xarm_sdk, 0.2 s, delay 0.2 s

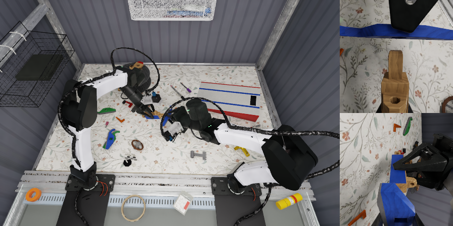R 258 -21 135, 49 73 -47, 27 38 88, 33. L 289 56 98, -33 -60 -73, -93 35 13, 22. Camera -189 -47 818, 56 3 -83, 3 -100 -1
right.set_servo_cartesian([257.6, -20.8, 135.1, 117.9, -0.6, 145.8])
right.set_gripper_position(299)
left.set_servo_cartesian([288.5, 55.7, 97.7, 170.0, -42.2, -103.8])
left.set_gripper_position(199)

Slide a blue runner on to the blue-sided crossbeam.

right.set_servo_cartesian([261.0, -15.4, 127.4, 119.0, -0.9, 146.2])
right.set_gripper_position(0)
left.set_servo_cartesian([288.7, 55.6, 97.7, 170.1, -42.2, -103.9])
left.set_gripper_position(0)
